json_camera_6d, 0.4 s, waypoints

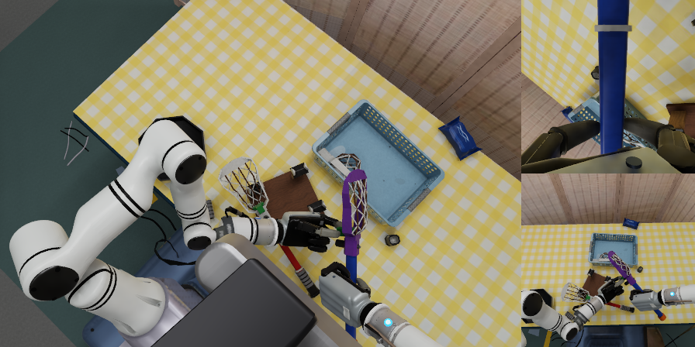R 198 230 872, 50 -16 85, -87 -5 50, 21, tips -10 80 127, -9 126 135, -15 89 80, -33 88 75, -52 93 72. L 174 130 875, 80 11 -60, 60 -7 79, 14, tips -7 81 127, -5 121 134, 5 90 80, 22 91 75, 41 97 72. Camera 1110, 0 -23 -97
{"right": {"position": [0.198, 0.230, 0.872], "rotation": [0.040, 0.985, 0.165, -0.865, -0.049, 0.499], "gripper": 0.021, "thumb": [-0.010, 0.080, 0.127], "index": [-0.009, 0.126, 0.135], "middle": [-0.015, 0.089, 0.080], "ring": [-0.033, 0.088, 0.075], "little": [-0.052, 0.093, 0.072]}, "left": {"position": [0.174, 0.130, 0.875], "rotation": [-0.051, 0.991, 0.120, 0.604, -0.065, 0.794], "gripper": 0.014, "thumb": [-0.007, 0.081, 0.127], "index": [-0.005, 0.121, 0.134], "middle": [0.005, 0.090, 0.080], "ring": [0.022, 0.091, 0.075], "little": [0.041, 0.097, 0.072]}}

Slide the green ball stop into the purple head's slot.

{"right": {"position": [0.198, 0.230, 0.872], "rotation": [0.040, 0.985, 0.166, -0.866, -0.049, 0.498], "gripper": 0.000, "thumb": [-0.010, 0.080, 0.127], "index": [-0.009, 0.125, 0.135], "middle": [-0.015, 0.089, 0.080], "ring": [-0.033, 0.088, 0.075], "little": [-0.052, 0.093, 0.072]}, "left": {"position": [0.175, 0.130, 0.872], "rotation": [-0.050, 0.991, 0.121, 0.613, -0.065, 0.788], "gripper": 0.000, "thumb": [-0.007, 0.081, 0.127], "index": [-0.005, 0.120, 0.134], "middle": [0.005, 0.090, 0.080], "ring": [0.022, 0.091, 0.075], "little": [0.041, 0.097, 0.072]}}
